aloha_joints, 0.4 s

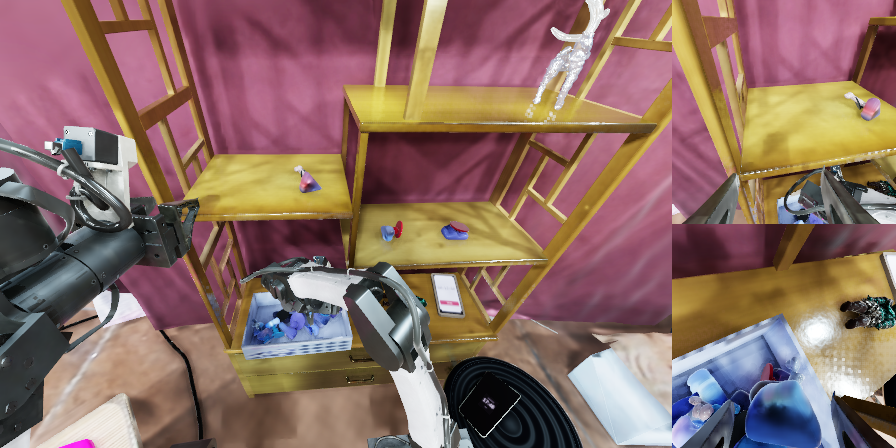R joints 43 119 88 -61 44 61, 358 -39 83, 46 -51 -73, -39 -85 36, 66. L joints 4 52 97 -54 14 2, 224 196 513, 97 -17 -15, -17 -98 0, 57. Camera -86 1 724, 77 -8 -63, -8 -100 3
[0.063, 0.901, 1.690, -0.945, 0.243, 0.038, 0.62, 0.756, 2.086, 1.539, -1.062, 0.766, 1.073, 0.72]

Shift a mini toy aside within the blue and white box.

[0.063, 0.901, 1.690, -0.945, 0.243, 0.038, 0.63, 0.756, 2.075, 1.535, -1.056, 0.754, 1.069, 0.71]
